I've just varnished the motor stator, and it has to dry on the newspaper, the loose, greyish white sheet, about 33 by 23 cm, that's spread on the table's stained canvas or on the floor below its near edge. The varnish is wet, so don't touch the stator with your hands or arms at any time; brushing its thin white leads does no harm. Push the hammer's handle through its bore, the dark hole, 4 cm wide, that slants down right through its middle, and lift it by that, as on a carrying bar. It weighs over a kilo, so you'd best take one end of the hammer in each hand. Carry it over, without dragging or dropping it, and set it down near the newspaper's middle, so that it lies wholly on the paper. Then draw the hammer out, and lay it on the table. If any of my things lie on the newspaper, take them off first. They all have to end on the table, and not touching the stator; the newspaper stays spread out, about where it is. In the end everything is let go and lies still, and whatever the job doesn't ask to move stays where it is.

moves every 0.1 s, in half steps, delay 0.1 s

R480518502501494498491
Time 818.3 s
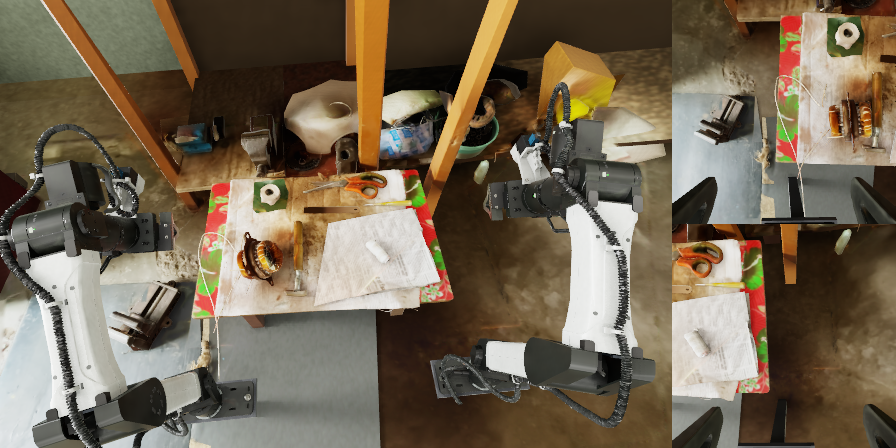C560 R584656351495590543600502507094 L409656335498588547600499506094

R459536504502488499491
R439550507505484497481
R436542510511486497486
R438534517518488497493
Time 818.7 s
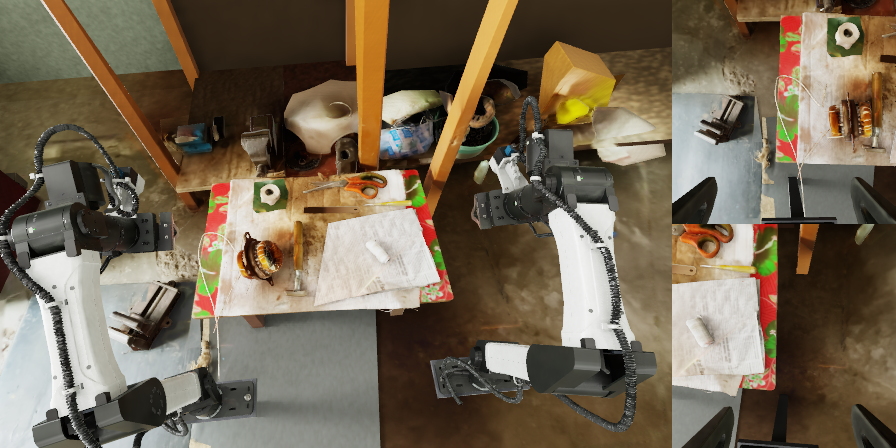C560 R577665350491592538599503516076 L409656335498588547600499506094

R441532522520490498490
R441534524520490498490
R440534526519490499495
R438534525519490499500
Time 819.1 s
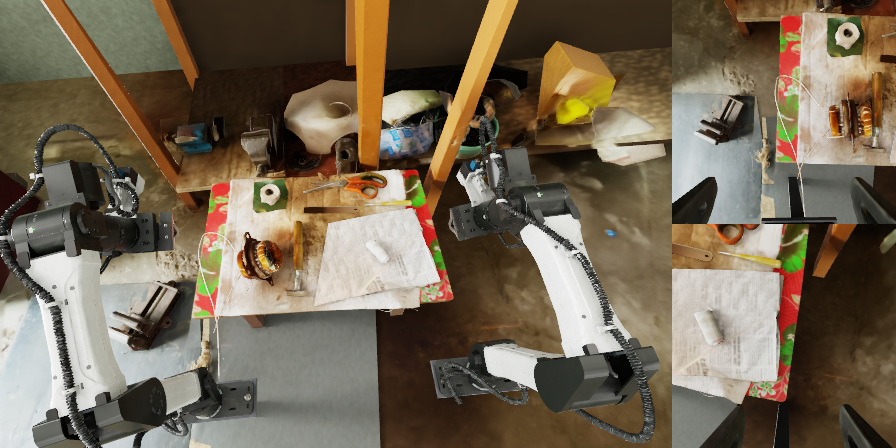C560 R566675351489592538596501527064 L409656335498588547600499506094

R437534527519490499500
R436534526519488499500
R437534527518488501500
R435538528518490501500
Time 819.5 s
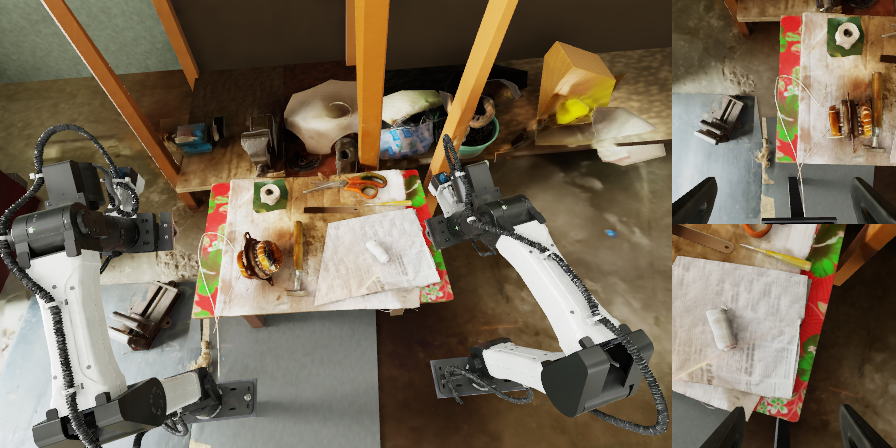C560 R555684352486591540593498538064 L409656335498588547600499506094

R434542530516490501500
R430548531515488500500
R432550532515488500500
R430550531515488500500
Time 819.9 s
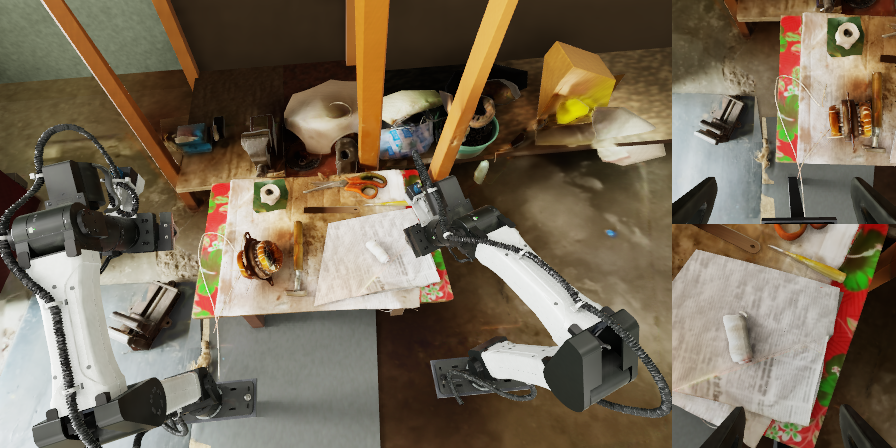C560 R544692353482589541588496547064 L409656335498588547600499506094

R431546529514488502500
R434540530514490502500
R444534527512492502500
R453526525512494502500
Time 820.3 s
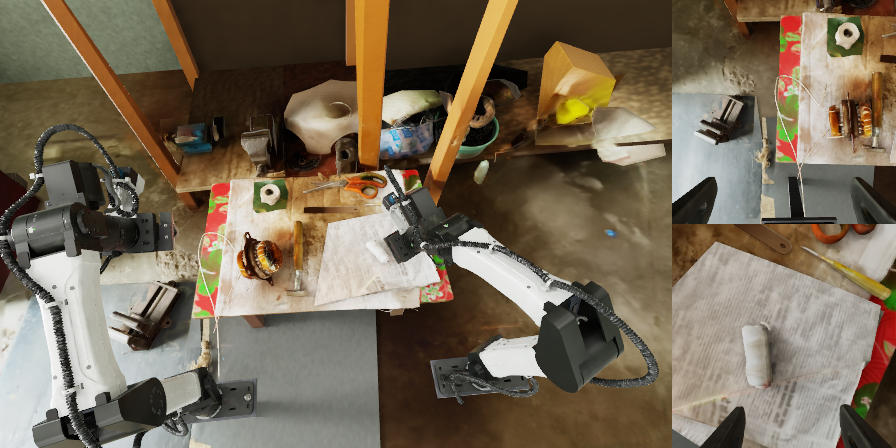C560 R534702354479589541583494555063 L409656335498588547600499506094

R466518521511498503500
R471516519510498503500
R476514516508498502500
R475514513506498500500
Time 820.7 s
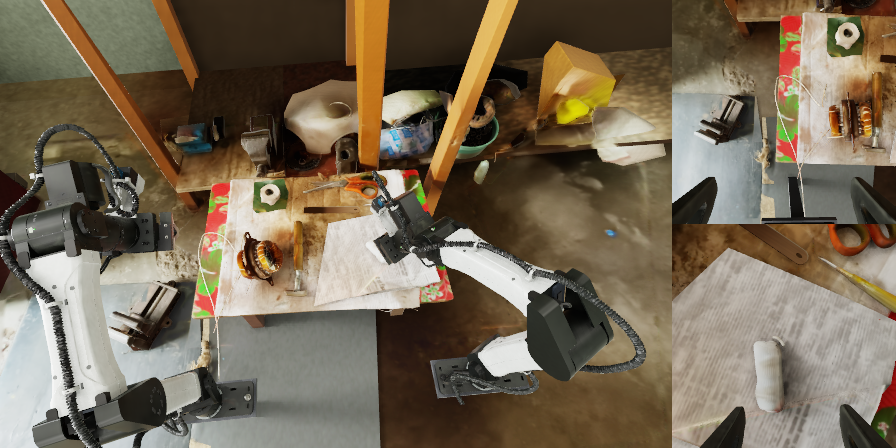C560 R529705356477587543581493558063 L409656335498588547600499506094

R478514510506498500500
R481514509
R483514509506498500500
R484514510
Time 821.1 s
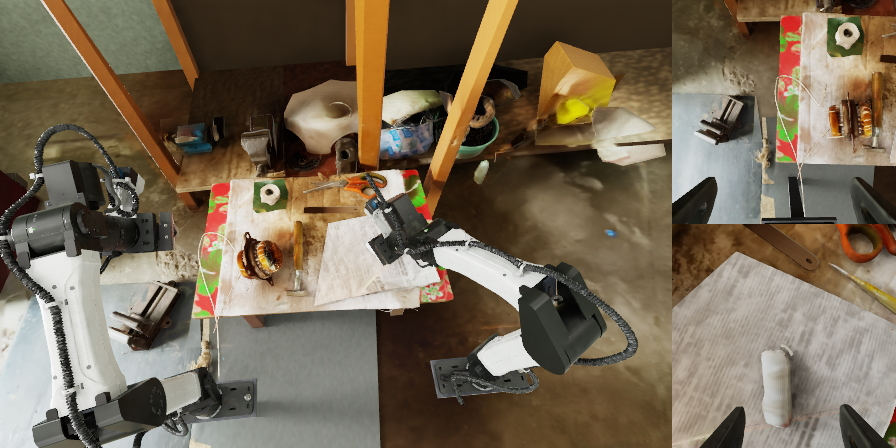C560 R526707357476587543580492560063 L409656335498588547600499506094

R487512509
R489508507
R494506506
R496504505
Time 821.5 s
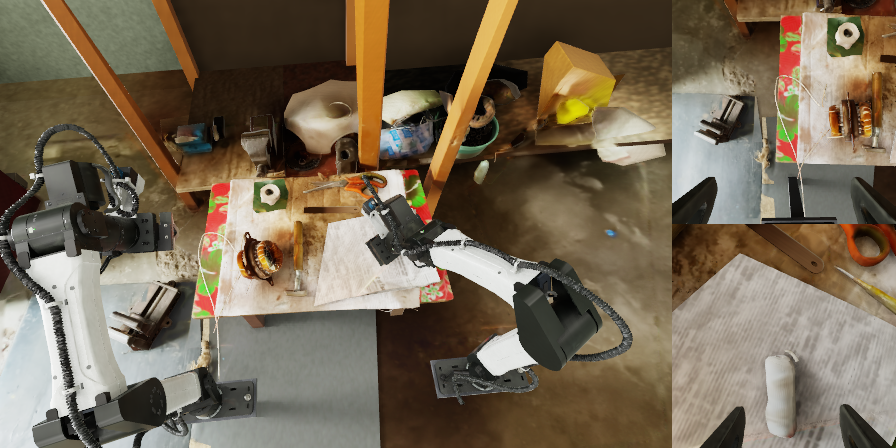C560 R524708357475586544579492560063 L409656335498588547600499506094

R496506505
R497506503
R499504504
hold
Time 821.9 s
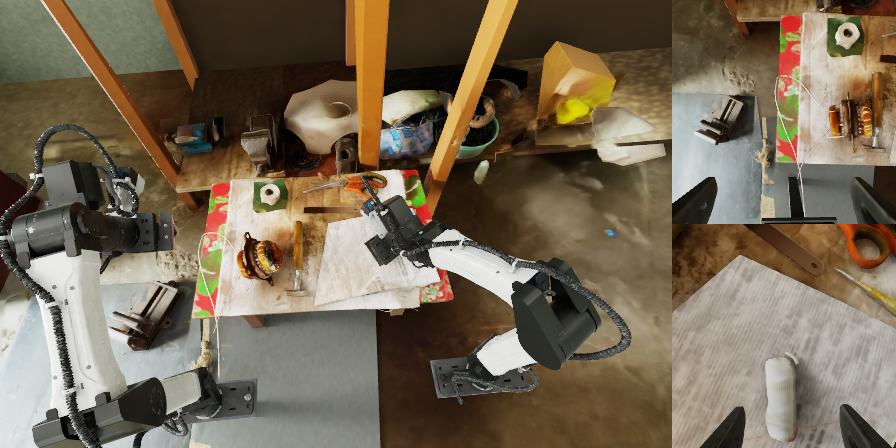C560 R524709357476586544579491560063 L409656335498588547600499506094

hold
hold
hold
hold
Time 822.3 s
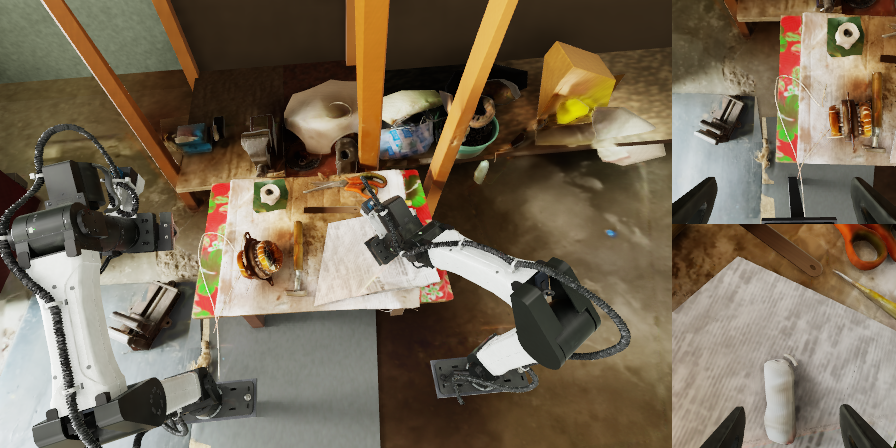C560 R524709358476586545579491560063 L409656335498588547600499506094

hold
R501516498
R499532498500498500500
R499542498
R498536501
R494524506
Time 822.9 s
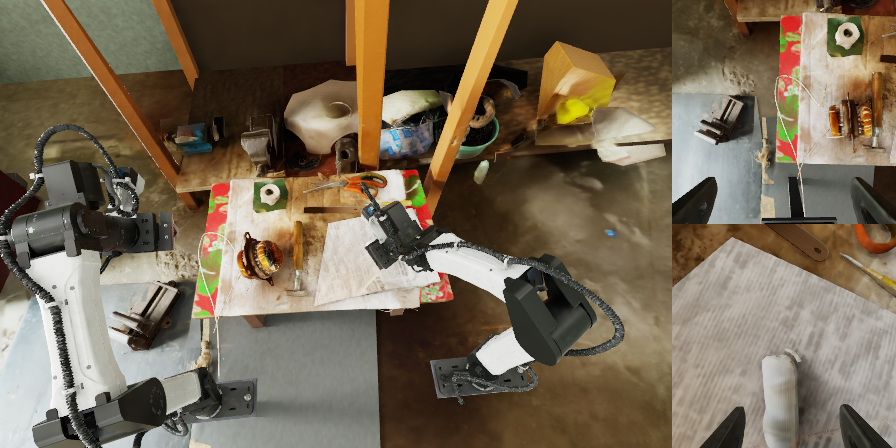C560 R525715357477587544580491560063 L409656335498588547600499506094

R491512508505496504500
R492510506504496501500
R494510505
R495514503
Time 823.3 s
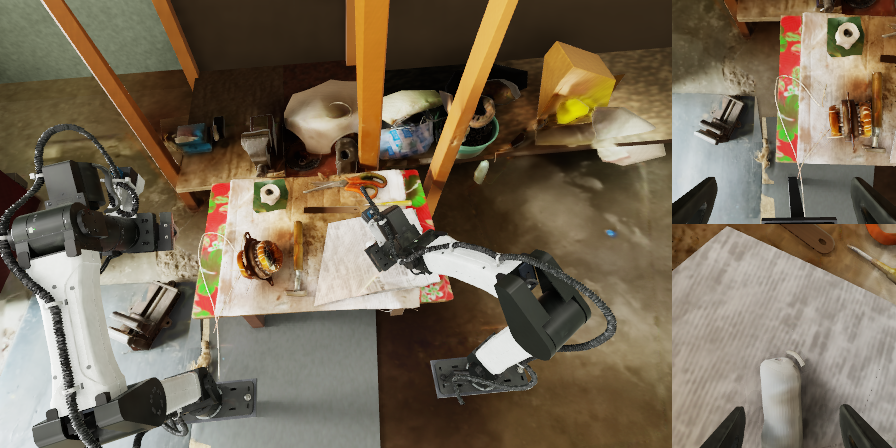C560 R524718357477586545580491560063 L409656335498588547600499506094

R496516501
R498516499
R496508501
R496502501502494501500
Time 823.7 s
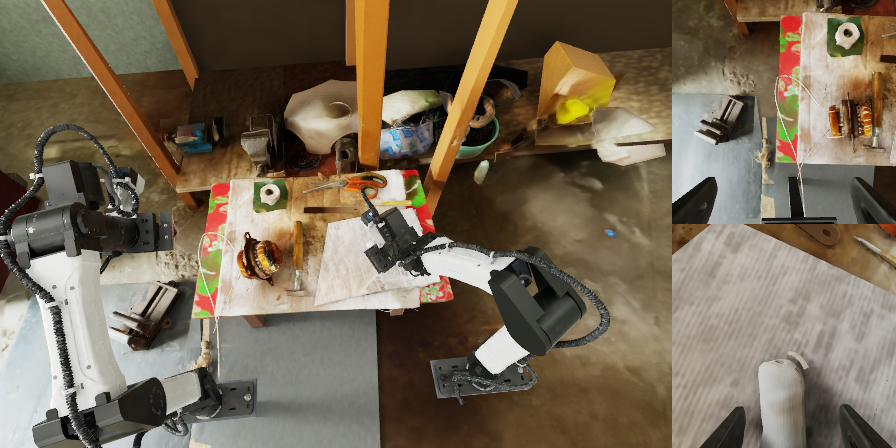C560 R524721357477587544580491560063 L409656335498588547600499506094

R495498503504494501500
R496498501
hold
hold
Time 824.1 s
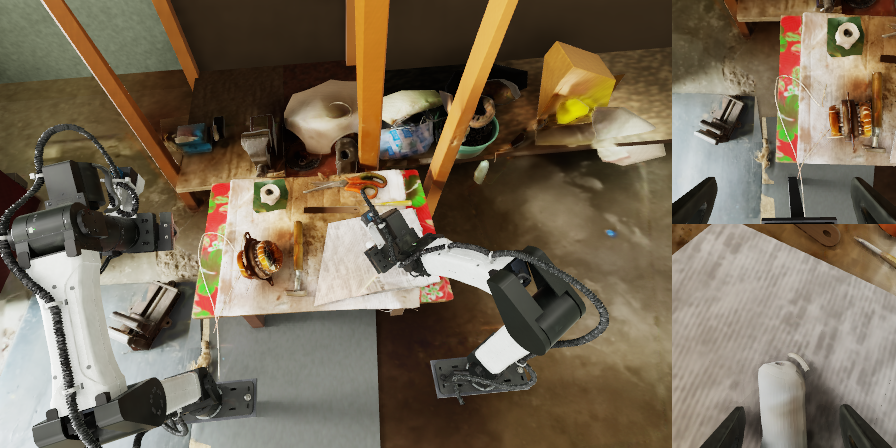C560 R524721357476586545580491560063 L409656335498588547600499506094

hold
hold
hold
R495504496499500502493
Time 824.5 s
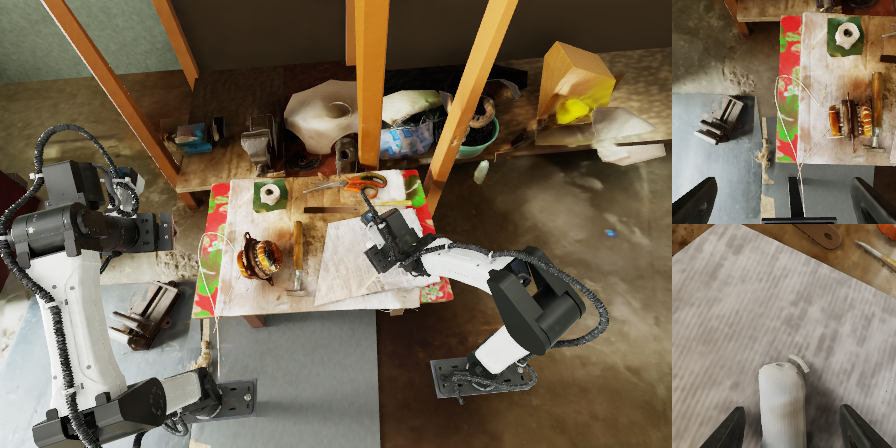C560 R524721358476586545579490561063 L409656335498588547600499506094

R491512495497504503493
R491510495497504503484
R492508498498504501487
R496504499497504503493
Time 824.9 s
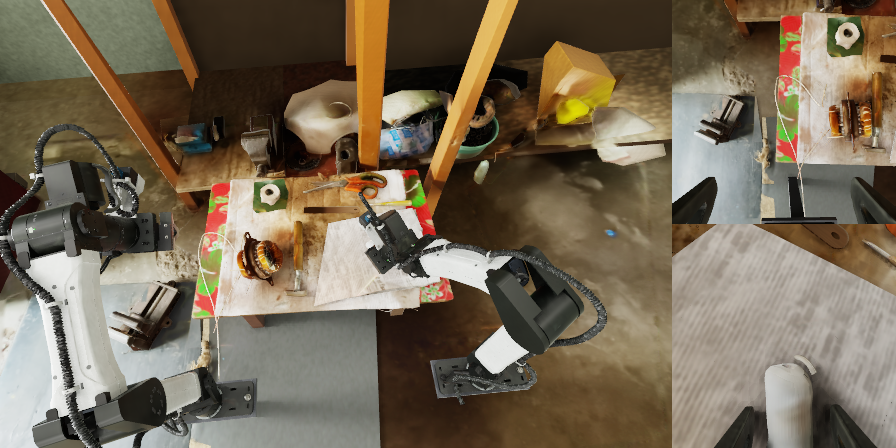C560 R523722357475586545578490562048 L409656335498588547600499506094

R498504499499506504500
R498504499499506504500
R500504500498506501500
R500502500498504501463
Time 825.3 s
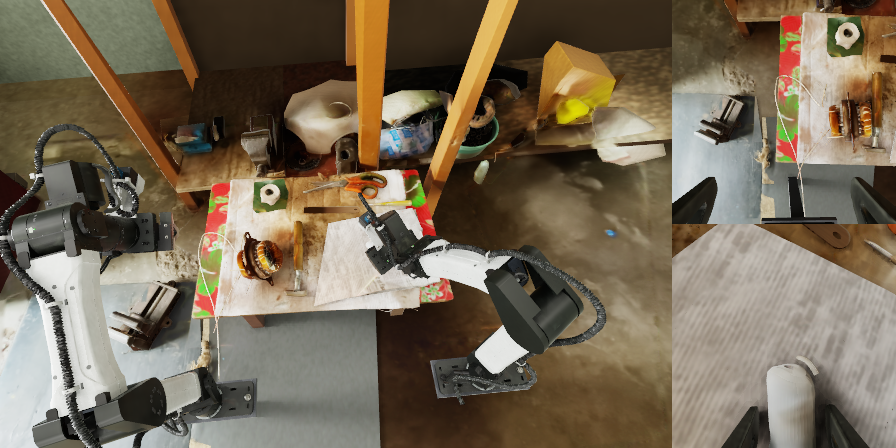C560 R523722357475586545578490562045 L409656335498588547600499506094

R499502502498504501463
R499498502500502500478
R499498502500502500478
R499498502500500500478
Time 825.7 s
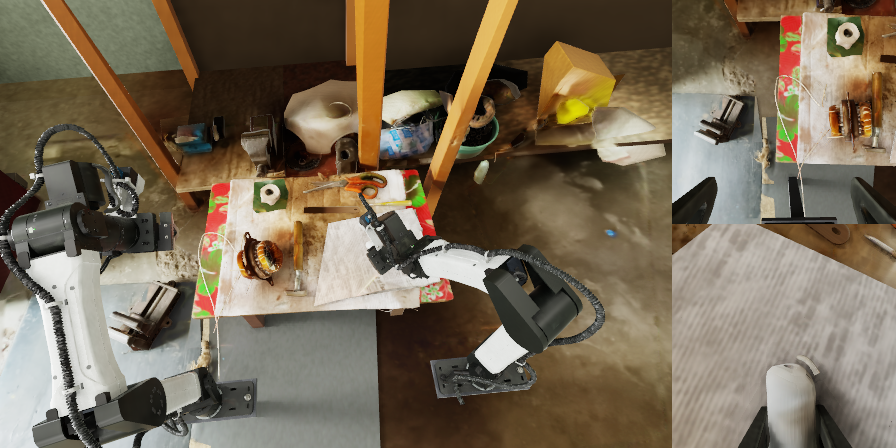C560 R523722357475586545579491560031 L409656335498588547600499506094

hold
hold
R497474503
R496448505
R481436528500490500490
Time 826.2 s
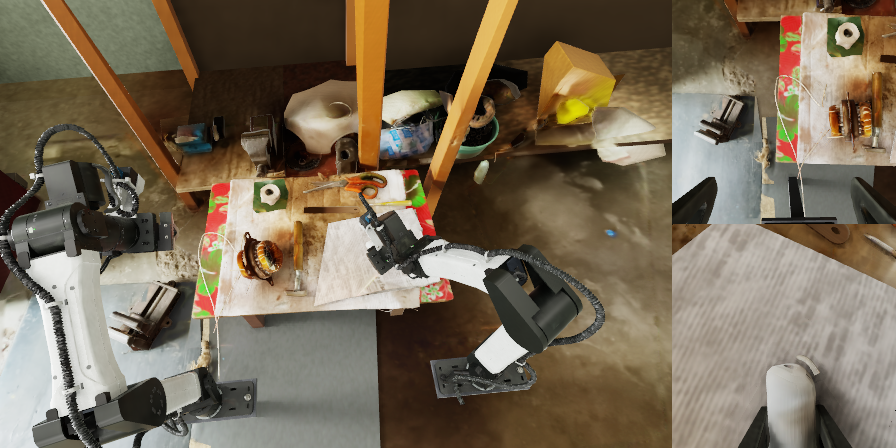C560 R523722357476586545579491560031 L409656335498588547600499506094

R465432546502484501490
R464444550500478500490
R464478550497474495490
R468502549494470492490
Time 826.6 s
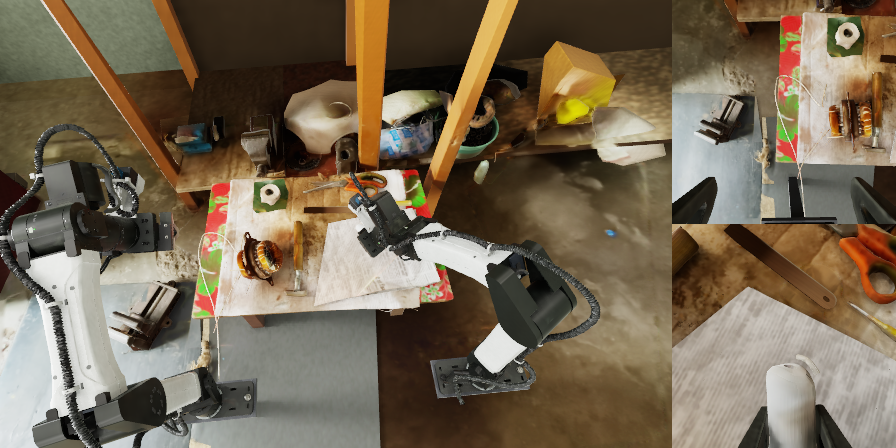C560 R515711365471583547577491564031 L409656335498588547600499506094

R463508554494468494490
R457500560495466496490
R454494563497466497490
R455494559499466498490
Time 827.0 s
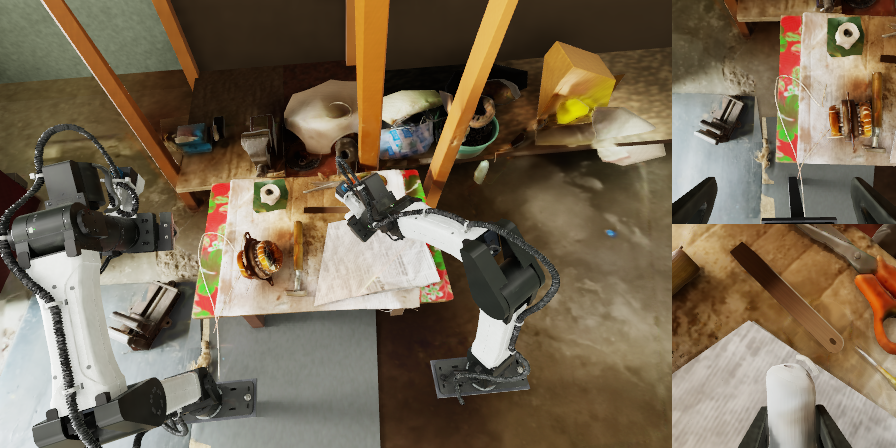C560 R508713376468585541568491572031 L409656335498588547600499506094

R455498558497464497490
R458500556495464496490
R460500557494464498490
R461502553494464498490
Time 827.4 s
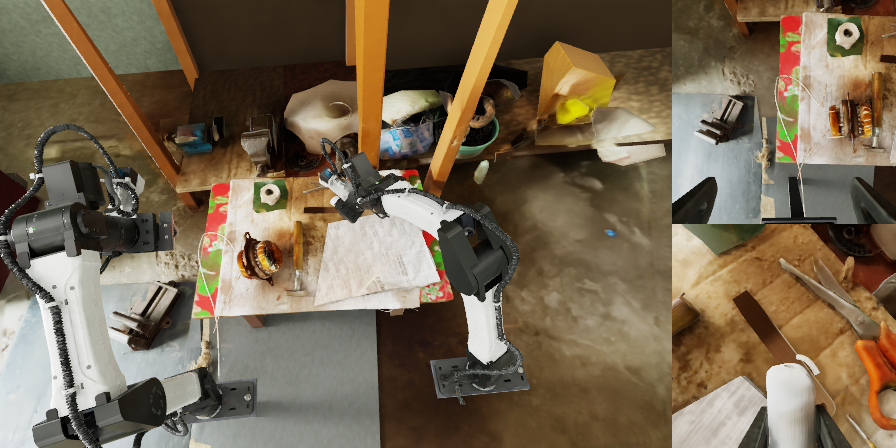C560 R499712388462585538557490581031 L409656335498588547600499506094

R462506551493464496490
R463508547493466496490
R481510521491474495490
R494524505489478495490
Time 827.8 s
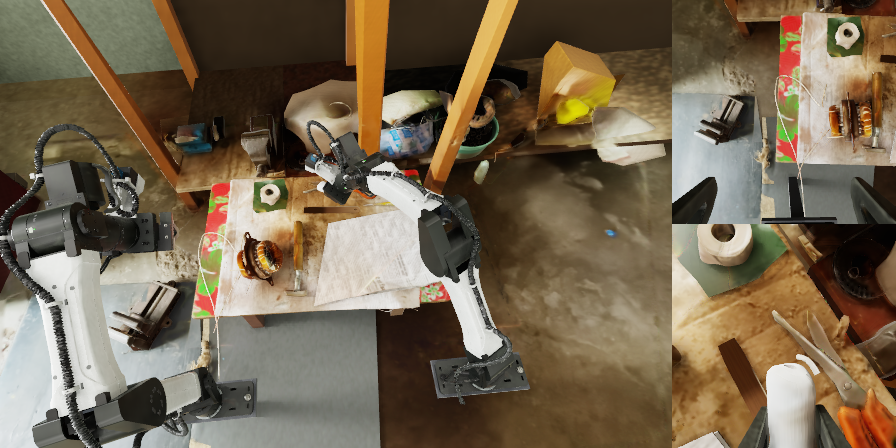C560 R490712400457584534546488588031 L409656335498588547600499506094

R500534500489480495490
R497538510492482498490
R499538510492484498490
R505524504492488500490
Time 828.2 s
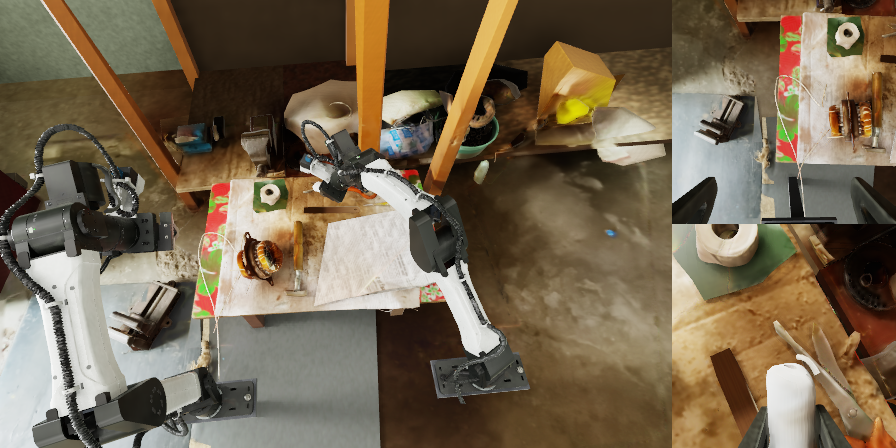C560 R487717403457585529540489591031 L409656335498588547600499506094

R506516500496490501490
R510514495496492501490
R507516496496492501490
R509522497496494501490
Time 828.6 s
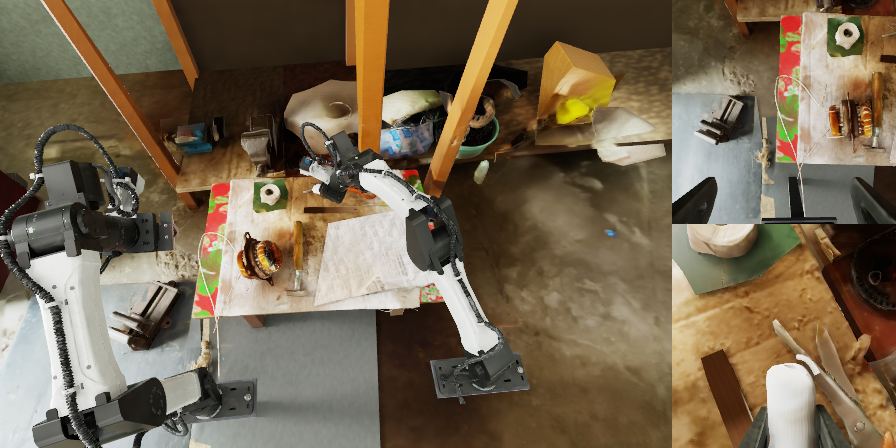C560 R487719403456586527538490592031 L409656335498588547600499506094

R509528497496494501490
R509534497496494501490
R509532498498494501490
R506524500498494501490
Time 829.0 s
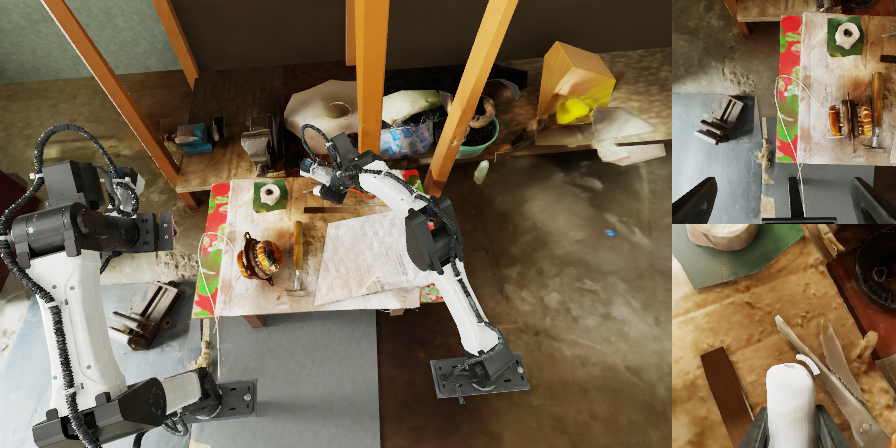C560 R487721403457586526538491592031 L409656335498588547600499506094

R506518502499494504490
R505514504499494504490
R506514502499494504490
R506512502499494502490
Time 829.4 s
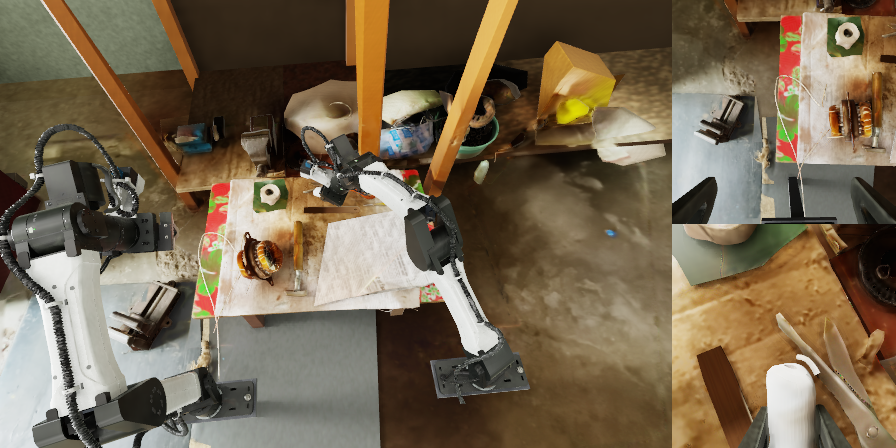C560 R487722403457586526537491592031 L409656335498588547600499506094

R506512500
R504508501
R501506498
R499504498
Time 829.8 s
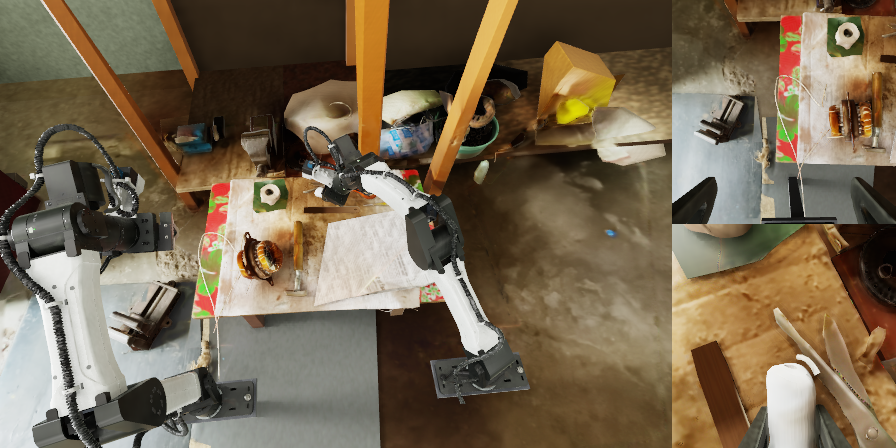C560 R488723403456586525536491593031 L409656335498588547600499506094

hold
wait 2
R500504500
R500508500
R500508500498500499518
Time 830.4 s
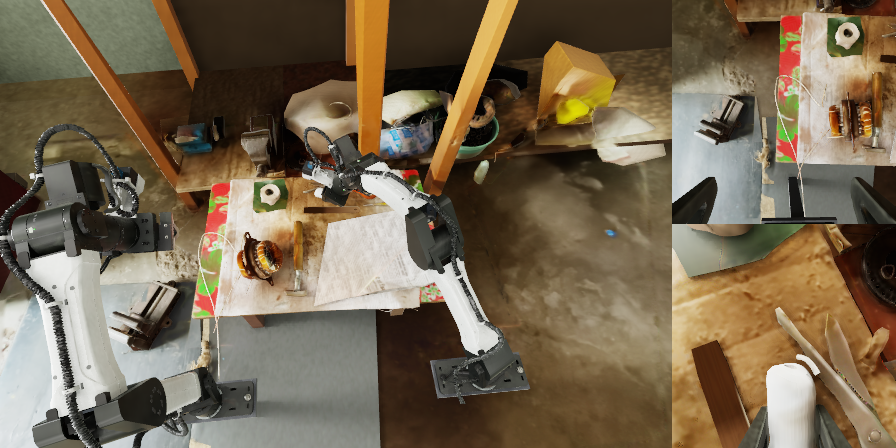C560 R488724403455586525535491593031 L409656335498588547600499506094

R500504500498500499518
R500500500500500500514
R500496500
R500492500
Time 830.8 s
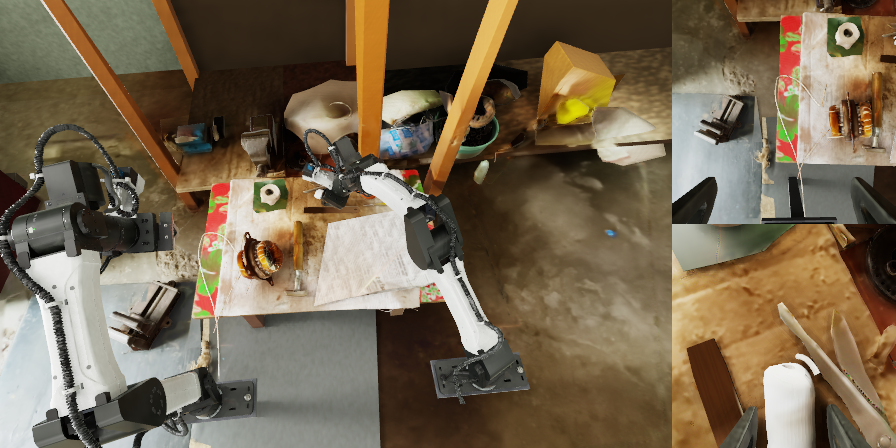C560 R488725403456586524535492593047 L409656335498588547600499506094

R500494500
R500494500
R500494500
R505466497
R510436495
R511410470499512502500
R514382448499522502500
R506386425501536504494
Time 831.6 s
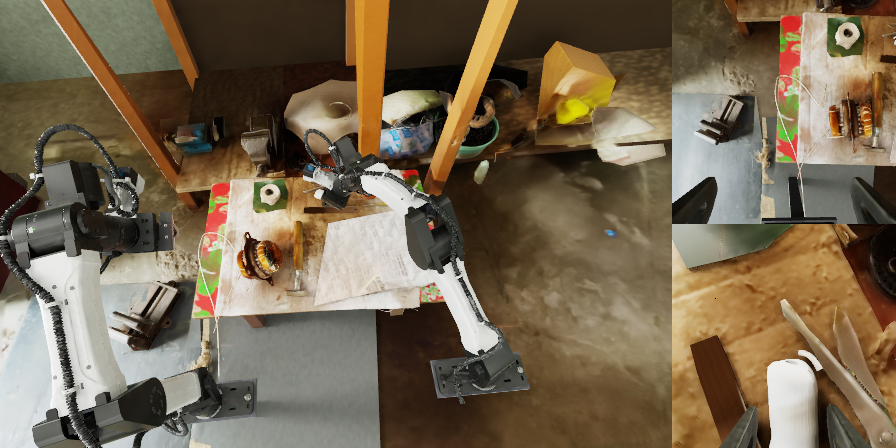C560 R489724401457587523536494593047 L409656335498588547600499506094

R495398421506548506494
R482426442508542507500
R478448449510546507500
R486456456510554507500
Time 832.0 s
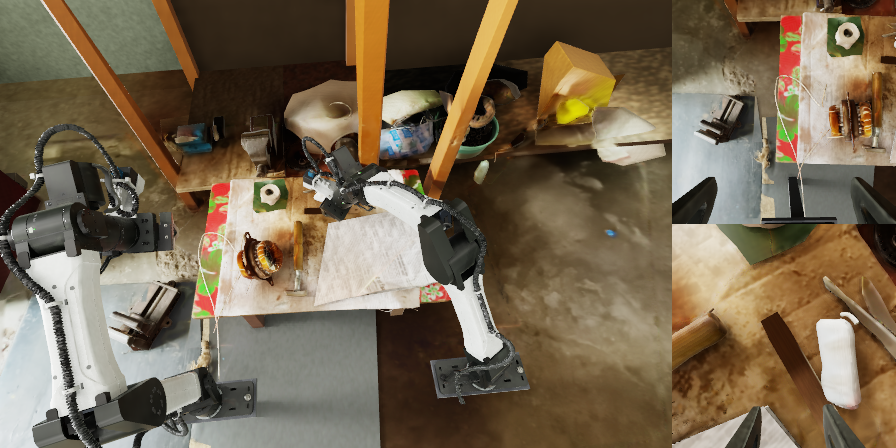C560 R489716386461588526549496587042 L409656335498588547600499506094

R498454466510548507500
R490438464515550511495
R486430458517554512495
R490434465515548511500
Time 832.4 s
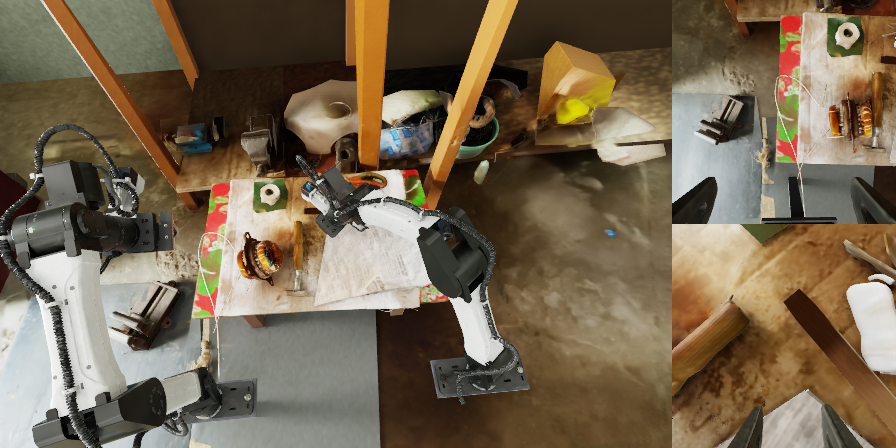C560 R489718376468589531564496577038 L409656335498588547600499506094

R487438459515550511500
R493444454514556510500
R500450465512550510500
R497448455514552510500
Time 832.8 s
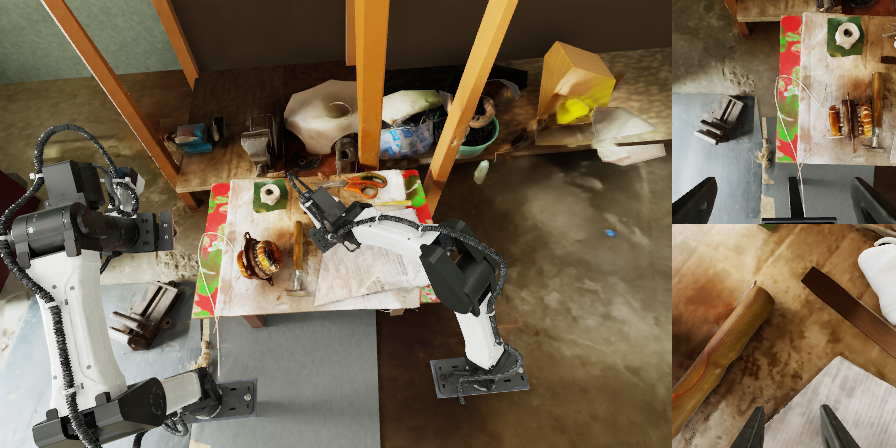C560 R486717365474589538577496564037 L409656335498588547600499506094

R501450448512556510500
R506450458512550508500
R506452447510552507500
R516456440509558505500
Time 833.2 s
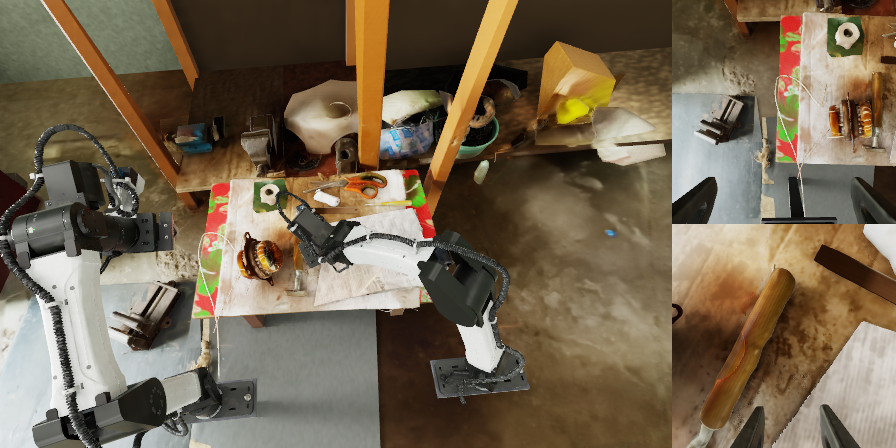C560 R482715356478587544587497549037 L409656335498588547600499506094

R523460451508552502500
R520458439508552502500
R521456437508558502500
R522454454510550501500
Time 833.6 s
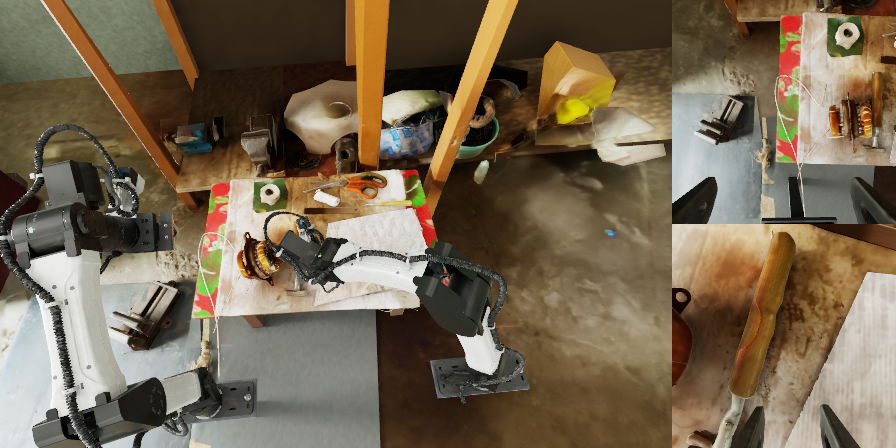C560 R481716346487588546595498531037 L409656335498588547600499506094

R503456455512546502500
R498468464512544502500
R495480467511542499500
R502496467508536494500
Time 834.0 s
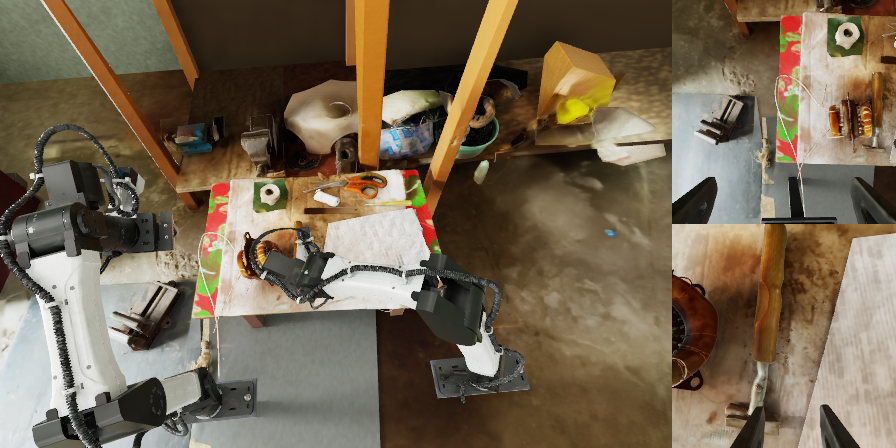C560 R478712337490587549599503514037 L409656335498588547600499506094

R506502481507528490500
R506498495509520490500
R503492503511516491500
R503490503511512491500
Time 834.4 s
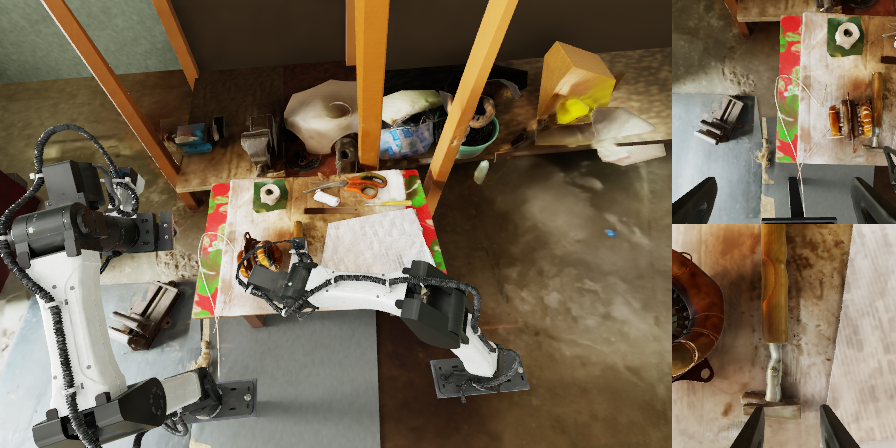C560 R475715332495588548600503504037 L409656335498588547600499506094

R501490502511508491500
R501492502511508491500
R501492502511508491500
R503492503511508491500
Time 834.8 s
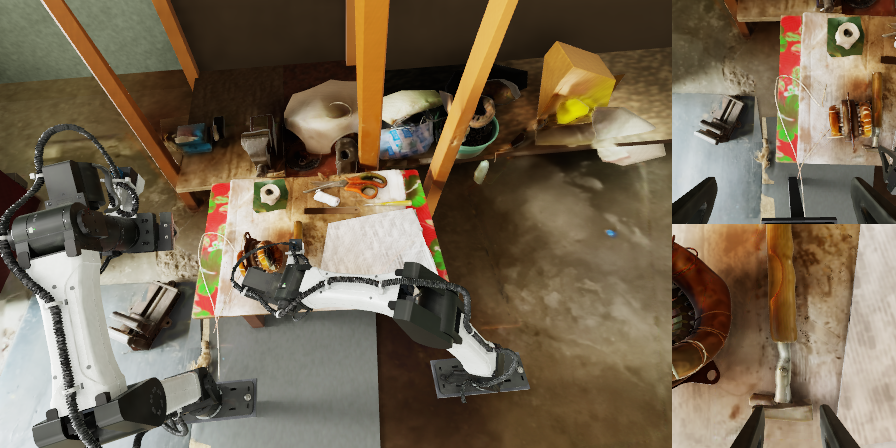C560 R472716332496588548600504503037 L409656335498588547600499506094

R510488503511506491500
R513484504512506489500
R515484507512506489500
R515484507511506491500
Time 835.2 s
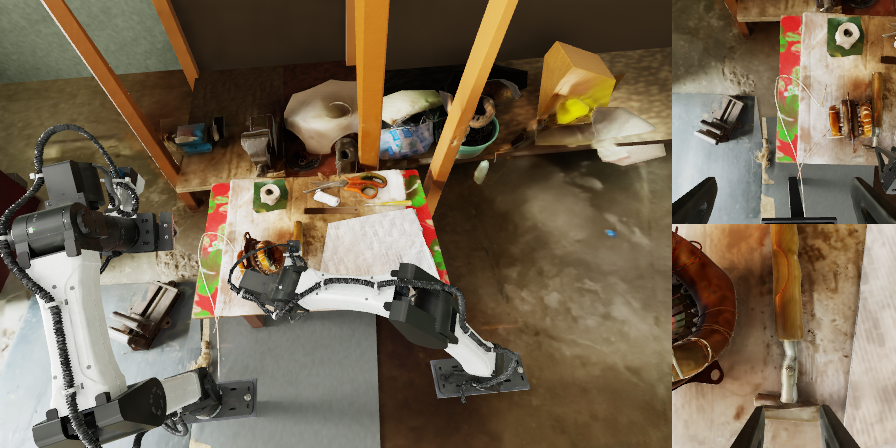C560 R471717332496588548600504502037 L409656335498588547600499506094

R515484505511506491500
R515488505509504490500
R513490504509504492500
R511496505506502495500
